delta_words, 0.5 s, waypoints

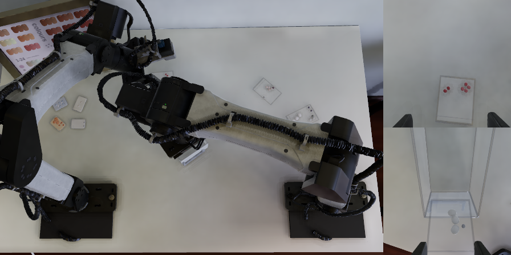R -29 706 120, 5 100 -5, 83 -1 56, 41. L -114 785 315, 54 83 12, 18 2 -98, 65. Camera 851, -2 98 20, 100 3 0

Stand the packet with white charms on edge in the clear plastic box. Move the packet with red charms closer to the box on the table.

R right 2 down 66 near 2 tipnear 11 tipright 6 close 7 L left 118 up 104 near 36 tipnear 9 ccw 38 tipleft 5 open 11
